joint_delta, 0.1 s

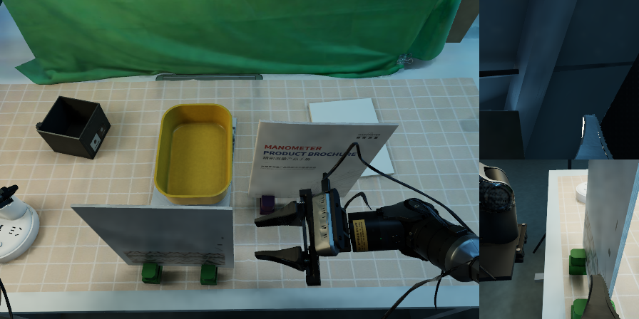R joints 18 79 -31 -89 -66 48, 178 -29 195, 1 96 -27, 100 -1 0, 46. L joints 16 39 -26 5 -59 56, 200 345 482, 63 13 77, 76 -29 -58, 45. Camera -4 5 732, 52 1 -86, 1 -100 -1

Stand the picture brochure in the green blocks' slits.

done
